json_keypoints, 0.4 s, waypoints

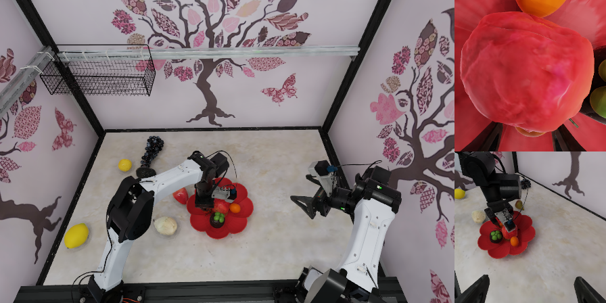R 236 -286 274, 58 68 -44, 75 -66 -2, 92. L 310 15 49, -1 1 -100, -100 6 1, 51. Camera -126 -54 888, 64 -1 -77, -2 -100 0
{"right": {"points": [165.9, -368.2, 327.0, 193.7, -249.5, 275.2, 278.3, -323.1, 273.4]}, "left": {"points": [310.8, 14.5, 168.9, 274.8, 17.3, 49.1, 345.3, 13.2, 48.6]}}

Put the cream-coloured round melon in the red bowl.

{"right": {"points": [165.9, -368.0, 327.2, 193.5, -249.2, 275.2, 278.4, -323.2, 273.3]}, "left": {"points": [296.6, 42.0, 235.9, 255.1, 46.6, 115.9, 338.4, 39.5, 116.0]}}
